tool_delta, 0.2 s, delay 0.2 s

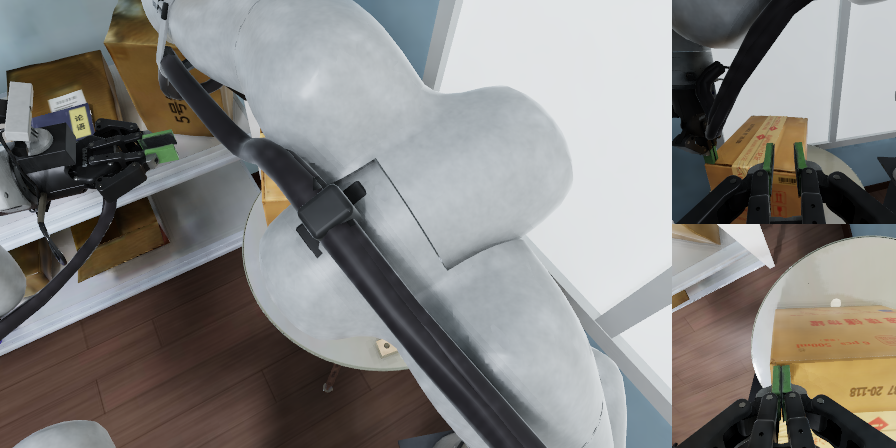R -126 554 617, 1 100 1, 99 -1 12, 4. L -228 438 411, 95 0 31, 31 0 -95, 24. Camera 838, 1 84 55, 100 -1 0

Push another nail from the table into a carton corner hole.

R493499476500500500512 L475485474516516480516
